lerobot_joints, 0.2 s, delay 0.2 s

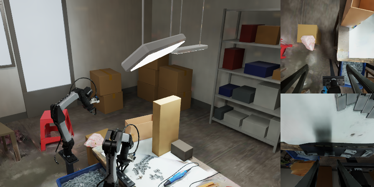R joints 32 97 63 -67 -10 33, 190 -158 53, -25 4 -97, -4 -100 -4, 43. L joints 12 77 97 -83 6 12, 276 354 296, 46 0 -89, -2 -100 -1, 93. Camera -526 -1172 1089, 62 70 -35, 75 -67 0
{"right_j1.pos": 32.1, "right_j2.pos": 96.9, "right_j3.pos": 62.5, "right_j4.pos": -66.7, "right_j5.pos": -9.6, "right_j6.pos": 32.8, "right_grip.pos": 46, "left_j1.pos": 12.4, "left_j2.pos": 77.1, "left_j3.pos": 97.2, "left_j4.pos": -83.4, "left_j5.pos": 5.7, "left_j6.pos": 12.3, "left_grip.pos": 100}

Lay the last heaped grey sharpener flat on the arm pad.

{"right_j1.pos": 32.1, "right_j2.pos": 98.6, "right_j3.pos": 62.1, "right_j4.pos": -65.5, "right_j5.pos": -7.4, "right_j6.pos": 32.9, "right_grip.pos": 46, "left_j1.pos": 12.4, "left_j2.pos": 77.1, "left_j3.pos": 97.2, "left_j4.pos": -83.4, "left_j5.pos": 5.7, "left_j6.pos": 12.3, "left_grip.pos": 100}
